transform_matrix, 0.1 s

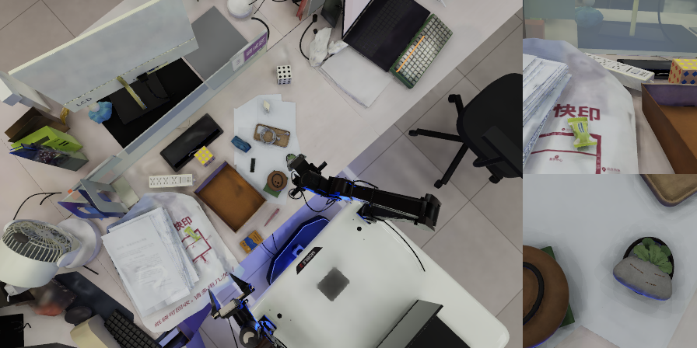R 307 -210 125, 54 -2 -84, -6 -100 -2, 25. L 241 264 171, 98 -18 -5, -18 -98 6, 88. Camera 307 0 1279, 9 -10 -99, -73 -69 0
right matrix: 0.841 -0.065 0.538 0.307 -0.063 -0.998 -0.022 -0.210 0.538 -0.016 -0.843 0.125; gripper: 0.025
left matrix: 0.061 -0.179 0.982 0.241 0.048 -0.982 -0.182 0.264 0.997 0.058 -0.051 0.171; gripper: 0.088

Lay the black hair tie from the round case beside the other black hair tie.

right matrix: 0.915 -0.092 0.392 0.314 -0.090 -0.996 -0.024 -0.192 0.392 -0.013 -0.920 0.120; gripper: 0.024
